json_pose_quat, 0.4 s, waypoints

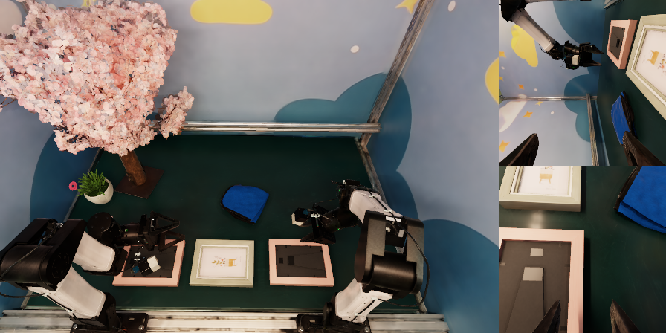R 257 -247 73, 4 65 -76, 100 -1 4, 48. L 218 132 155, 11 -99 0, -1 0 -100, 83. Camera -130 -75 868, 64 0 -77, 1 -100 0
{"right": {"position": [0.257, -0.247, 0.073], "rotation": [0.230, -0.663, -0.664, -0.258], "gripper": 0.048}, "left": {"position": [0.218, 0.132, 0.155], "rotation": [0.035, -0.042, 0.707, -0.705], "gripper": 0.083}}

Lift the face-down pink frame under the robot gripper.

{"right": {"position": [0.246, -0.246, 0.049], "rotation": [0.254, -0.662, -0.659, -0.251], "gripper": 0.049}, "left": {"rotation": [0.035, -0.043, 0.706, -0.706]}}
